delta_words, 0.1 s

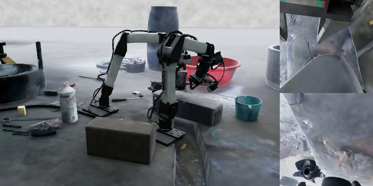R 312 386 1318, -17 87 46, -73 20 -65, 49. L 230 336 1350, 37 83 -41, -73 -1 -69, 65. Camera 558, 0 31 95, 100 0 0

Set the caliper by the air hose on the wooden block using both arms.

R right 1 down 6 away 3 tipaway 0 open 1 L right 2 down 3 tipaway 0 close 41
